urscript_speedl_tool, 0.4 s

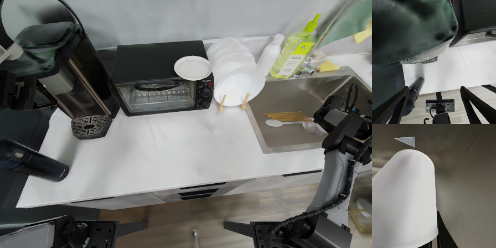R 769 674 376, 80 59 -9, 8 -26 -96, 8. L -353 261 223, 2 90 43, 100 -1 -3, 93. Camera 744, 0 85 53, 100 0 0

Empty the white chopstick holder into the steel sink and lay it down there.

speedl(in_tool([0.002, -0.001, -0.001, 0.00, 0.00, 0.00]), a=5) # right
rq_move(255) # right
speedl(in_tool([0.000, 0.000, 0.000, 0.00, 0.00, 0.00]), a=5) # left
rq_move(0) # left
